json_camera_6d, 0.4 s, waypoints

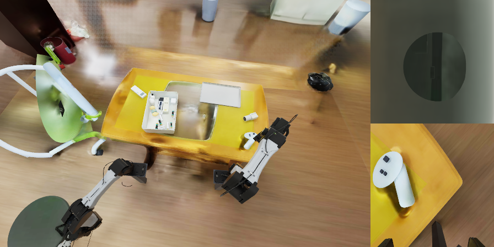R 430 111 858, 34 25 91, 55 73 -41, 64. L -768 639 971, -100 -3 9, -6 -48 -87, 30. Camera 1433, 2 -48 -88
{"right": {"position": [0.430, 0.111, 0.858], "rotation": [0.761, -0.638, -0.115, 0.549, 0.729, -0.408], "gripper": 0.064}, "left": {"position": [-0.768, 0.639, 0.971], "rotation": [-0.066, 0.876, -0.477, -0.062, -0.481, -0.874], "gripper": 0.030}}

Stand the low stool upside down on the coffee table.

{"right": {"position": [0.430, 0.110, 0.858], "rotation": [0.761, -0.639, -0.115, 0.550, 0.729, -0.408], "gripper": 0.065}, "left": {"position": [-0.755, 0.592, 0.901], "rotation": [-0.116, 0.887, -0.448, -0.076, -0.457, -0.886], "gripper": 0.000}}
